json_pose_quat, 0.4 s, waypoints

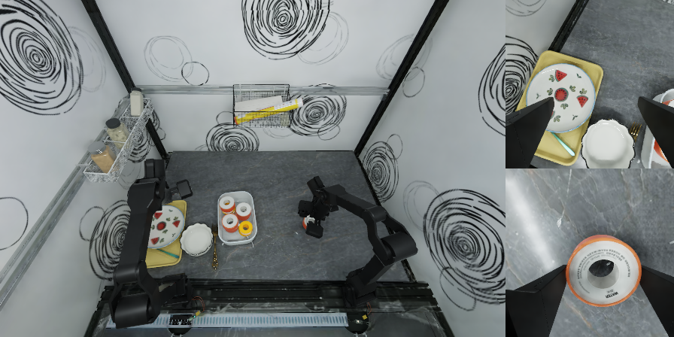R 279 -206 50, 3 9 -100, 94 -33 0, 67. L 288 369 240, 48 21 -85, 41 -91 1, 85. Camera -123 58 896, 64 -1 -77, -1 -100 0
{"right": {"position": [0.279, -0.206, 0.050], "rotation": [0.027, -0.816, -0.576, -0.038], "gripper": 0.067}, "left": {"position": [0.288, 0.369, 0.240], "rotation": [0.054, -0.941, -0.202, -0.267], "gripper": 0.085}}

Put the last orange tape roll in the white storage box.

{"right": {"position": [0.277, -0.185, 0.082], "rotation": [0.029, -0.818, -0.574, -0.039], "gripper": 0.056}, "left": {"position": [0.287, 0.369, 0.239], "rotation": [0.059, -0.939, -0.207, -0.267]}}
